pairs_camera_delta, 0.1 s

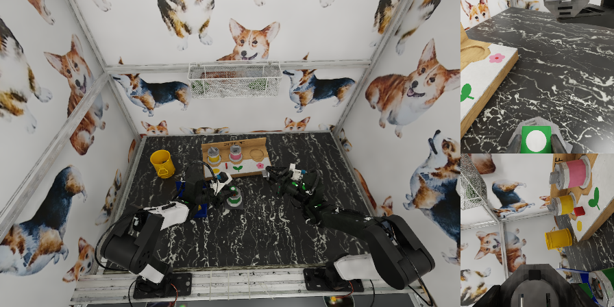R 152 80 832, -71 -44 55, 2 76 65, 54. L 5 153 866, 84 -9 53, 44 68 -58, 23. Camera 878, -1 -64 -77

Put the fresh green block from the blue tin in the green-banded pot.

R: position x=+0 y=+0 z=+0 rotation rx=+0.0 ry=+0.0 rz=+0.0 grip=-12 | L: position x=+4 y=-1 z=+4 rotation rx=+0.7 ry=+0.2 rz=-0.1 grip=-11
